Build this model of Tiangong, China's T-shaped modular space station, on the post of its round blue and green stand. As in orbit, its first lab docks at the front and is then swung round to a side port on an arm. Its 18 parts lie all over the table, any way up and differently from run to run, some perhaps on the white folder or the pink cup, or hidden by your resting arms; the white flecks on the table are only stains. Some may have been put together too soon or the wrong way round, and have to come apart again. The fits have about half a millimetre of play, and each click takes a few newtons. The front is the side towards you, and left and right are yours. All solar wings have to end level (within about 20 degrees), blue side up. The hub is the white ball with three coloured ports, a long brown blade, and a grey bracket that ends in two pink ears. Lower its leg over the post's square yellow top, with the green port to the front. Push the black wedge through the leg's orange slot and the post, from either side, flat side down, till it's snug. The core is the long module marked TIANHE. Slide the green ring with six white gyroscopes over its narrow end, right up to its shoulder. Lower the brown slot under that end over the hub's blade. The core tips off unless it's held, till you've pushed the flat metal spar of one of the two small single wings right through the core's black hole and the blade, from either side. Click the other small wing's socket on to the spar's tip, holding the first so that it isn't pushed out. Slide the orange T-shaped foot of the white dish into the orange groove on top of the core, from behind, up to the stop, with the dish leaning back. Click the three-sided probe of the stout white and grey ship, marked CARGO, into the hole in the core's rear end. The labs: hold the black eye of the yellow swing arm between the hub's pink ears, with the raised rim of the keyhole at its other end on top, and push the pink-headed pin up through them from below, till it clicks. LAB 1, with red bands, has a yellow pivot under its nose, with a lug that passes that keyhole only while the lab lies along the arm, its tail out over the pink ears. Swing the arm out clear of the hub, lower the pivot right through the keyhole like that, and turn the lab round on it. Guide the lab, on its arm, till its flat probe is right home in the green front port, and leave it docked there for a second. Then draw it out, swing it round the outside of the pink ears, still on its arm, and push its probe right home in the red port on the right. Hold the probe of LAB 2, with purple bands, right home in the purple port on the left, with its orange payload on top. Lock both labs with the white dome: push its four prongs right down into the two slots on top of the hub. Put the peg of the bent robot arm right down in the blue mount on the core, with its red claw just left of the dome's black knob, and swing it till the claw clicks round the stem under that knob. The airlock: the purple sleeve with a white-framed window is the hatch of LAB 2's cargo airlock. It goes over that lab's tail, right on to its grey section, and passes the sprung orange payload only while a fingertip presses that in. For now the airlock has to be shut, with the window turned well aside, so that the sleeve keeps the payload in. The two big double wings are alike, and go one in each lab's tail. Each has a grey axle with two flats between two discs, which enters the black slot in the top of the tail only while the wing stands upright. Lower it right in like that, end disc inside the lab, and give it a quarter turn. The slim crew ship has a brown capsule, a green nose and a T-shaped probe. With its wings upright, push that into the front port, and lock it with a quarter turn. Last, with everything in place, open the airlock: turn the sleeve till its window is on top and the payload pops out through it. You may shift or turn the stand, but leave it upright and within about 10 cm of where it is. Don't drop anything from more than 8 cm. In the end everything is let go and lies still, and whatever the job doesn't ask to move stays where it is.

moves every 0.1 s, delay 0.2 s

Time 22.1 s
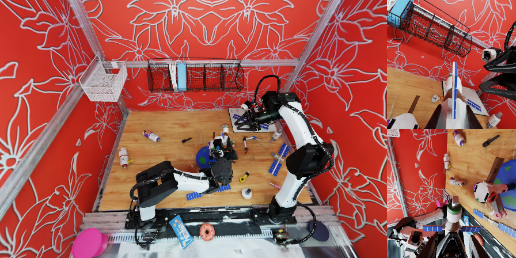C550 R554640371411546495545589509041 L541648360513491599589457484028

R501501497
R501501497
R501501497
R501501497
R500501497
R500501497
R501501497
R501501497
R495505498497501500500
R489509498495501500500
R482513499495501501500
R479511503499501501500
R484504509505502502500
R486498515512502503500
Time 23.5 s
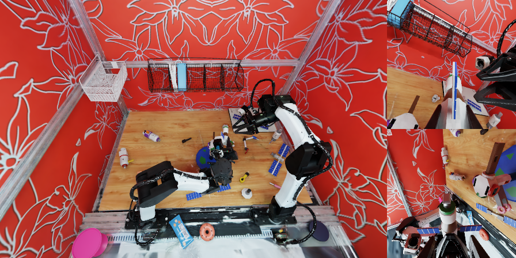C550 R551645368412546488547588497041 L541648360513491599589457484027

R487495518516502503500
R486495517517502504500
R488494517518501504500
R489493518518501504500
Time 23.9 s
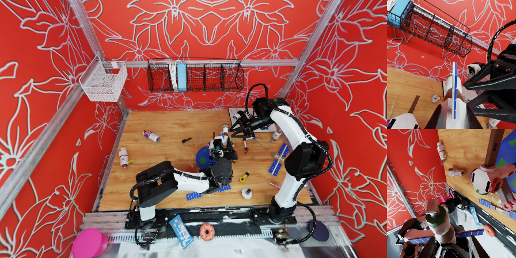C550 R548649366413546485548587489041 L541648360513491599589457484027

R488493519518501504500
R487495518517501503500
R486495517517501503500 L503499498
R487495517517500503500 L504499498
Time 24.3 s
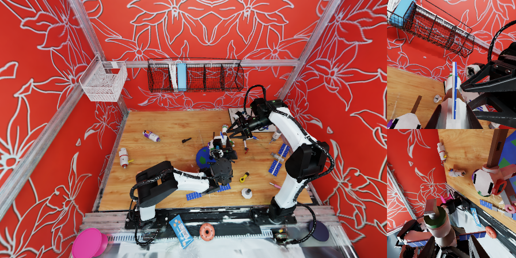C550 R546649366412546486548587489041 L540649361511491599589457486027

R489495517517500503500 L505498498501503499490
R492495518517500503500 L505498498501503499490
R494495519517501503500 L503498498
R495495519517501503500 L502498499
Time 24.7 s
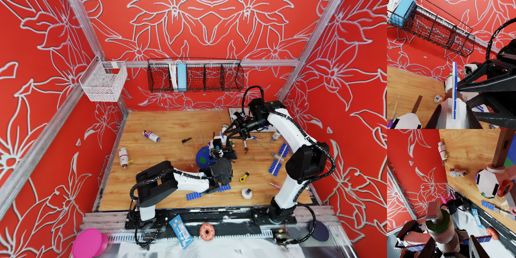C550 R544649365412545485547588489041 L540649361511491599589457486027

R495495519517501503500 L502498499
R495495519517501502500 L501499499
R495495519516501502500 L501499499
R497495518515501502500 L498501501
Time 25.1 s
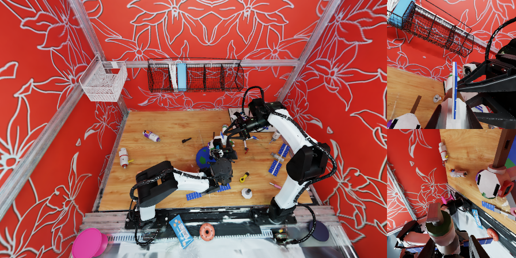C550 R543649365412545486546588490041 L541649361513491599589457484027

R499495516513501502500 L497502501
R499495514511500501500 L496503501499497501490
R499496511508500501500 L497503501499497501490
R500496508506500501500 L497504501499497502490
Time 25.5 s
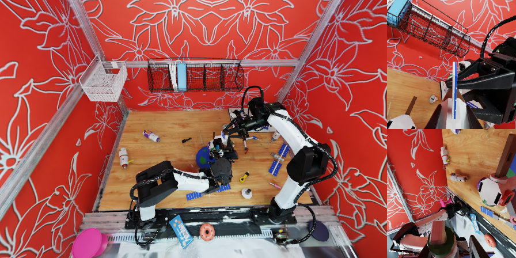C550 R542649368411545490546589496041 L542648361515490598588456482027

R500496506505500501500 L497503501
R500496504504500501500 L498503501
R500497503 L499503501
R500497501 L500502500
